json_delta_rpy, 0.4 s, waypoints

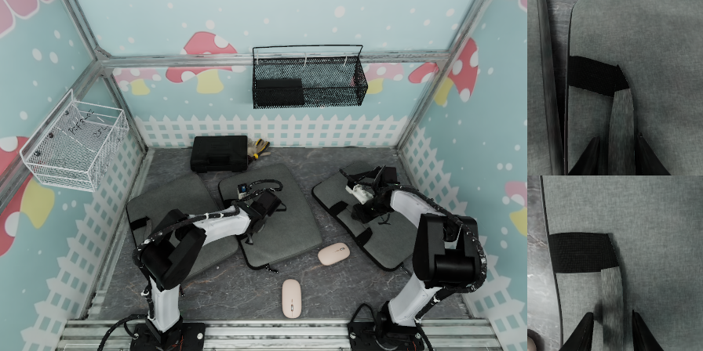R 372 -300 51, 31 19 -93, 51 -86 -1, 32. L 367 98 46, 59 20 -78, 28 -96 -3, 33. Camera -124 36 886, 63 0 -78, 0 -100 0

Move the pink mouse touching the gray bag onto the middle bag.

{"right": {"position": {"x": -6.7, "y": -2.2, "z": 22.1}, "rotation": {"roll": -0.7, "pitch": -0.9, "yaw": 0.5}, "grip": 0.42}, "left": {"position": {"x": 1.2, "y": -3.6, "z": 26.3}, "rotation": {"roll": -2.3, "pitch": -1.8, "yaw": -1.0}, "grip": 0.42}}
